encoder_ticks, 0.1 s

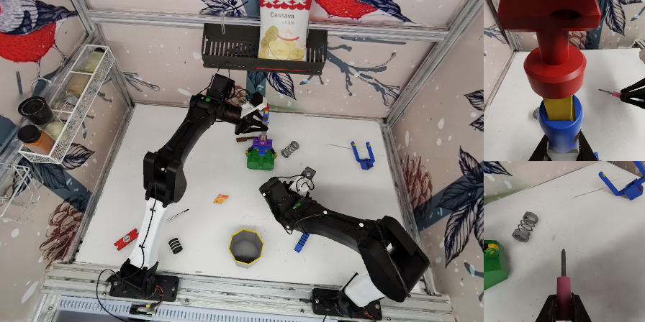R joints 46 93 48 -13 52 60, 335 -155 110, 78 -33 -53, -46 -88 -13, 12. L joints -19 141 142 -50 62 48, 487 -24 231, -1 -92 -38, -100 2 -1, 18. Camera -92 14 935, 53 3 -85, 8 -100 1
2572,3101,2597,1900,2645,2736,12,1833,3655,3660,1475,2755,2592,18

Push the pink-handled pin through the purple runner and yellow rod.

2605,3093,2628,2000,2592,2643,0,1833,3655,3660,1475,2755,2592,5
